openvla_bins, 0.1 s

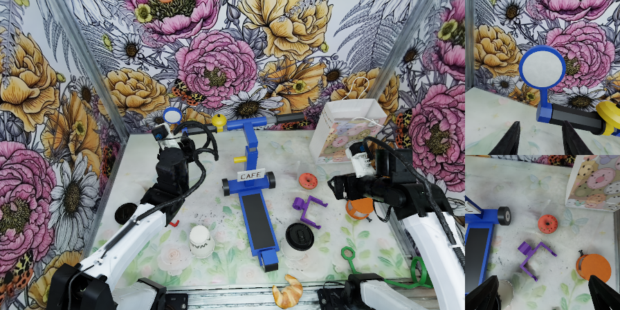R 342 79 711, -14 -3 99, 98 -15 14, 94. L -169 -53 737, -14 -73 67, 93 -32 -15, 45. Camera 860, 0 -64 -77

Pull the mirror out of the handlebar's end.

128 128 128 128 128 128 255 129 126 129 131 128 126 120
